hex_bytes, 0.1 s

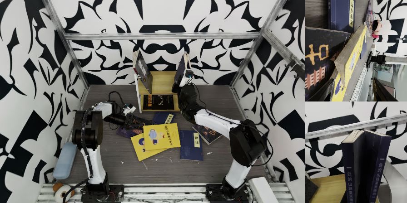R 157 579 626, 3 -4 100, 99 16 -2, 6. L -81 795 450, 91 41 -9, 39 -91 -15, 58. Camera 891, 0 78 62, 100 0 0

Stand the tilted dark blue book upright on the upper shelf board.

80C7E17F88107F7802BF78008008008008008005AB
